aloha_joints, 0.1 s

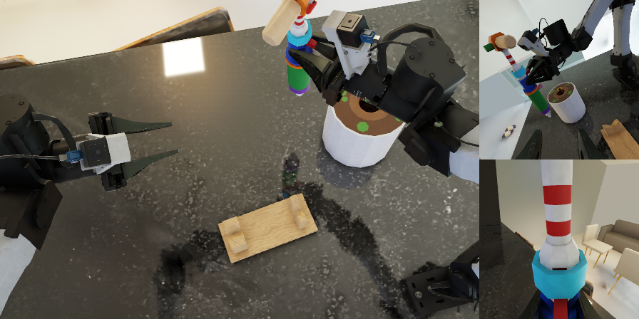R joints 22 75 48 29 -19 -8, 378 -135 333, 75 66 2, 65 -75 14, 30. L joints -19 78 64 -4 71 43, 270 88 351, -1 -100 -10, -89 5 -44, 35. Camera 5 8 844, 39 -2 -92, -24 -97 -8
[-0.332, 1.361, 1.124, -0.070, 1.239, 0.753, 0.38, 0.380, 1.309, 0.835, 0.501, -0.333, -0.131, 0.32]

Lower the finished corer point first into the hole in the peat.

[-0.334, 1.368, 1.126, -0.065, 1.234, 0.746, 0.39, 0.310, 1.163, 0.822, 0.387, -0.280, -0.078, 0.00]
